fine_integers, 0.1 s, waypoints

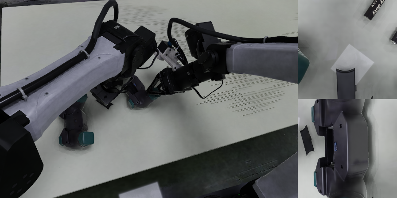R 348 -176 61, 21 61 -77, 28 -79 -55, 37. L 368 -34 52, 27 20 -94, 64 -77 3, 33. Camera 56 -9 562, 46 -24 -86, -25 -96 14
34843,-17574,6070,-24689,-2628,-3869,3728,36813,-3438,5175,-28257,-10322,-4994,3271

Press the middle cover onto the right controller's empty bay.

34831,-17507,5970,-24716,-2599,-3940,3073,36329,-3311,3675,-28092,-10522,-4477,3282
